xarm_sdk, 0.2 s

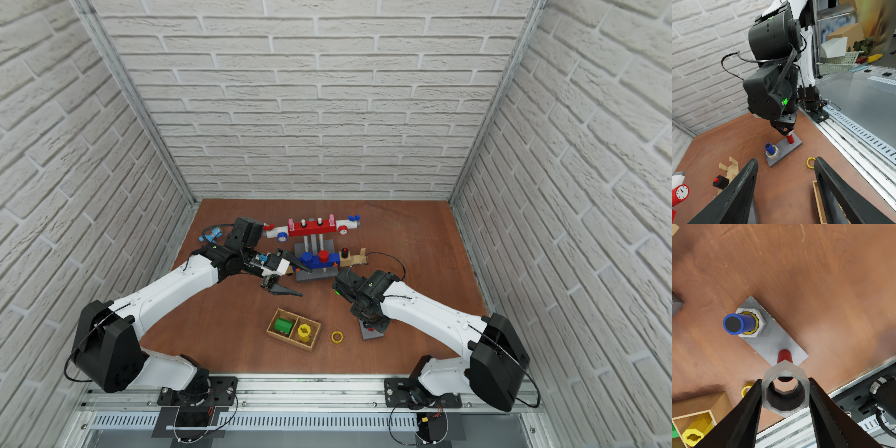R 171 -178 108, 22 -15 -96, -56 -83 1, 43. L 201 15 256, -27 -93 -23, -90 33 -27, 56. Camera -140 -73 889, 64 1 -77, 1 -100 0
right.set_servo_cartesian([171.5, -177.8, 108.0, 179.7, -15.4, -33.7])
right.set_gripper_position(409)
left.set_servo_cartesian([201.0, 15.0, 255.9, -130.7, -68.9, -157.3])
left.set_gripper_position(541)

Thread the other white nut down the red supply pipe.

right.set_servo_cartesian([172.9, -176.8, 100.4, 180.2, -15.7, -35.2])
right.set_gripper_position(0)
left.set_servo_cartesian([200.9, 14.9, 256.0, -130.7, -68.9, -157.4])
left.set_gripper_position(552)
